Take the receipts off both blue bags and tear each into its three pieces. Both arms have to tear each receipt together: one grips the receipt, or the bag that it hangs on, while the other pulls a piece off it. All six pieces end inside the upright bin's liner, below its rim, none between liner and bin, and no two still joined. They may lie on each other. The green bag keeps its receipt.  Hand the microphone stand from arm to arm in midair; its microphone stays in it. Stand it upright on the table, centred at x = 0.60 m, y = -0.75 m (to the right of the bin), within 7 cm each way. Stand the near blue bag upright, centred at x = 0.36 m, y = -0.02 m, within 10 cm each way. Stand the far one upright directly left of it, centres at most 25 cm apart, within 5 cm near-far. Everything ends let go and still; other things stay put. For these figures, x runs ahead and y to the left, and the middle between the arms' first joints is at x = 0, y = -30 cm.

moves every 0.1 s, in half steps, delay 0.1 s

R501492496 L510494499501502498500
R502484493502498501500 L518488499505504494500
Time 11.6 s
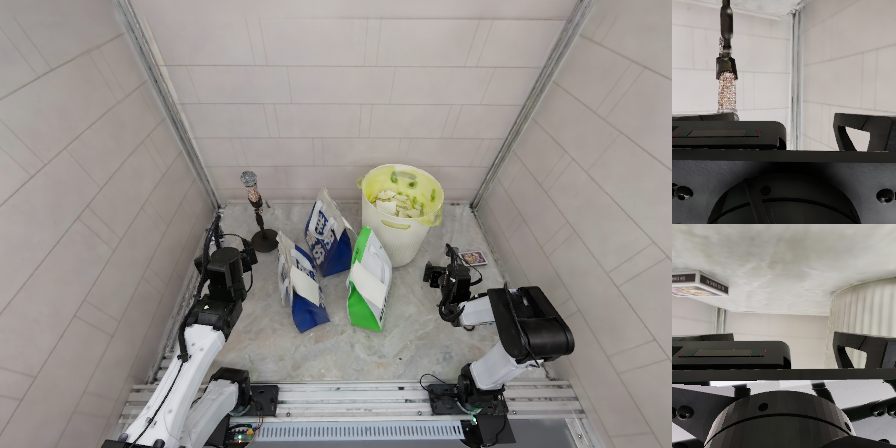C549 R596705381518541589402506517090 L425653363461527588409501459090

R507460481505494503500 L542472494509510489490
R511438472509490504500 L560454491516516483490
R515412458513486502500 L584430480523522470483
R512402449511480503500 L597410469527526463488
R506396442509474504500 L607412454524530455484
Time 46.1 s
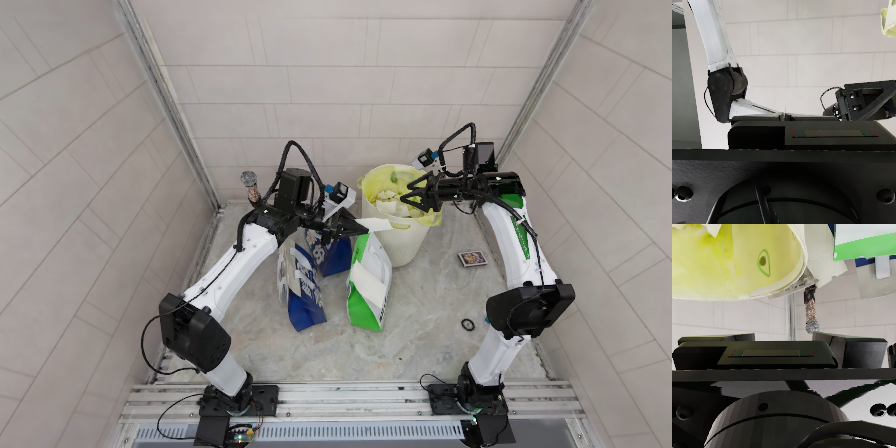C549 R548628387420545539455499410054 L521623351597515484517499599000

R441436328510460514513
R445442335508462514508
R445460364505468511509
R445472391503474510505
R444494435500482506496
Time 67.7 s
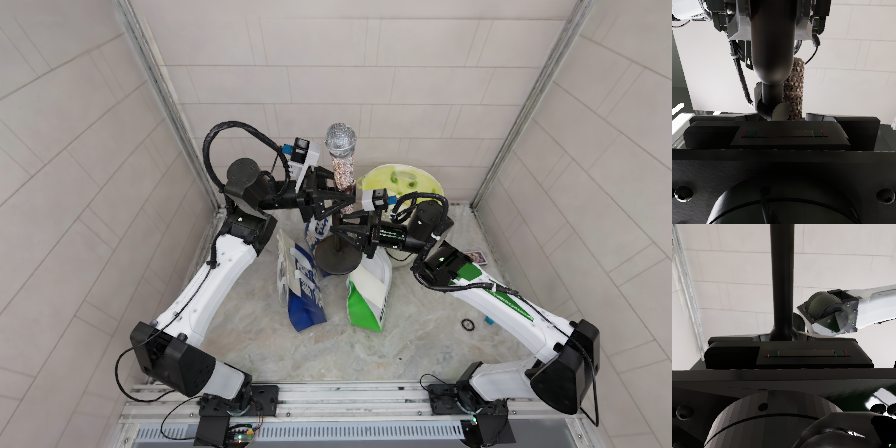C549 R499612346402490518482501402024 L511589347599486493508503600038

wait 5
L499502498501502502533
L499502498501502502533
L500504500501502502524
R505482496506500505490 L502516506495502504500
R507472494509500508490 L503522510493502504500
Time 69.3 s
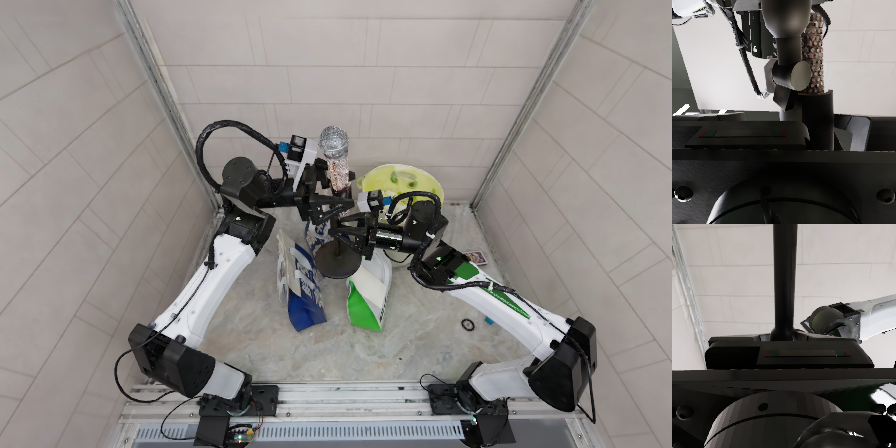C549 R498615347402494517483496402023 L510586346599485492508498600070

R521468500508504506490 L458532514491492513500
R543462510508510506490 L445538518491486517500
R563454521508516506490 L441546519487484520500
R594442535506522507490 L445550520484482523500
R611434538506526507490 L451550518483482522500
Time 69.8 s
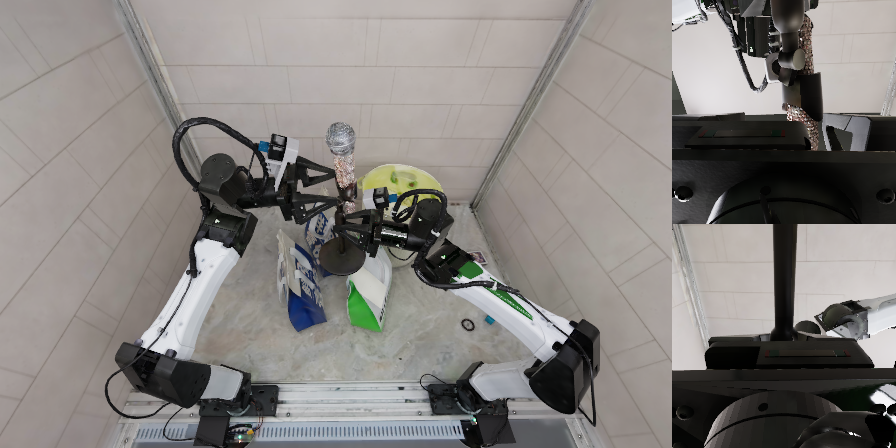C549 R503614350402493521479497402023 L501585347599490502498496600070

R623430535507526504490 L459560524476476524500
R628428531507524502490 L461576532467472524500
R636434531509526502490 L465592537460462526500
R638444530506528500490 L464604542452452527500
R640460530504530501490 L464612542448444528500
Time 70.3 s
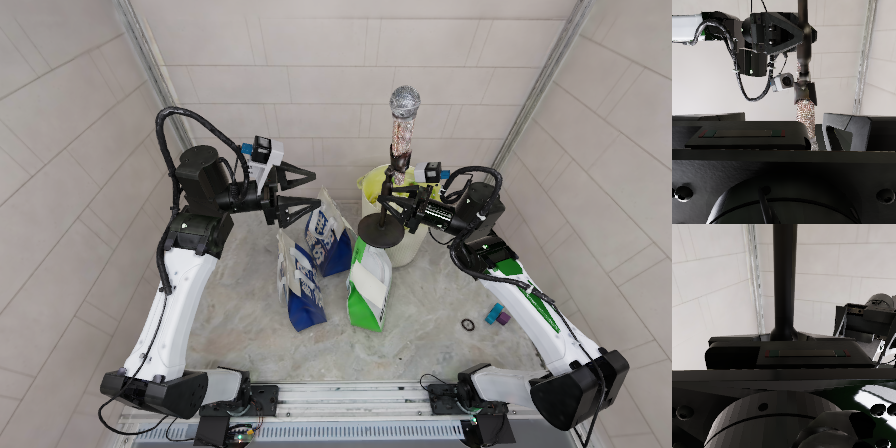C549 R530604363411491544456497410023 L493588348598501519481500598070

R641470532504532499490 L462614540446440530500
R646478534504536499490 L461616538444438531500
R646480536504538499490 L459620539444436531500
R646480536504538499490 L459622537443434533495
R644480537506538498490 L454622536443432531495
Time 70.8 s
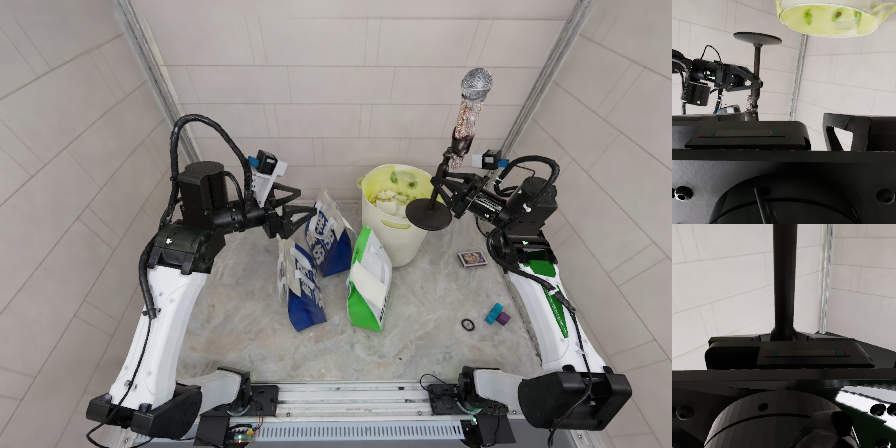C549 R562602375428491569431496427023 L487600351584522550447515583069

R643484546505538496490 L452620535443432531500
R642494558505538496490 L447620534444430531500
R638504572503540497490 L444618531445430533500
R636508579505542496490 L444620531445428533500
R630510589507546494490 L445624533443428533500
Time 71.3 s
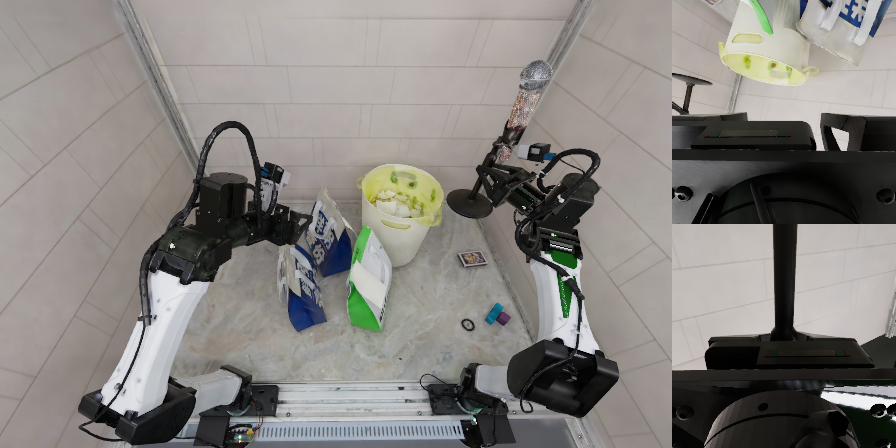C549 R593603387450493586414494450023 L481613354556547568418521553066

R630510595510550493490 L441626528443426533500
R625516599512552490490 L440624522444426535500
R622522602513552488490 L438620516446426535500
R607536594513548486490 L439618512447432534495
R596546586514544485490 L440616509449436534495
